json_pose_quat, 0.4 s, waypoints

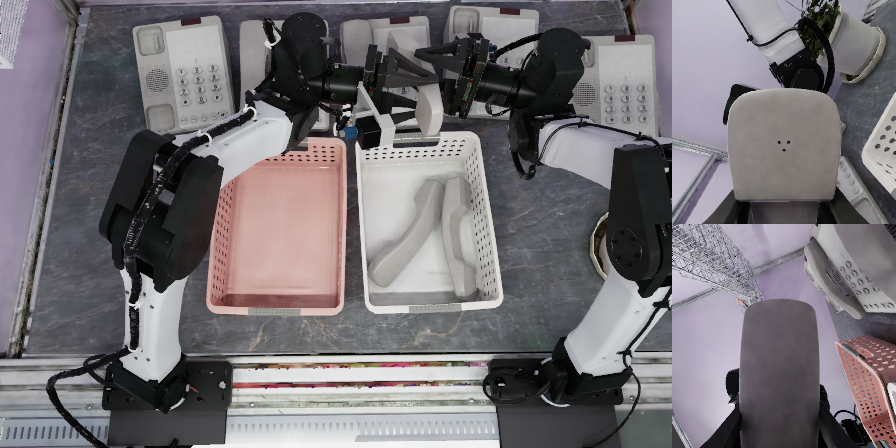R 450 -91 192, 29 96 -3, -36 8 -93, 46. L 391 -94 214, -15 -99 -1, -35 6 -94, 48. Camera 16 28 796, 30 1 -95, -1 -100 -1
{"right": {"position": [0.450, -0.091, 0.192], "rotation": [0.697, -0.676, 0.235, 0.031], "gripper": 0.046}, "left": {"position": [0.391, -0.094, 0.214], "rotation": [0.179, 0.073, -0.705, 0.682], "gripper": 0.048}}

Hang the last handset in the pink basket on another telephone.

{"right": {"gripper": 0.001}, "left": {"gripper": 0.073}}
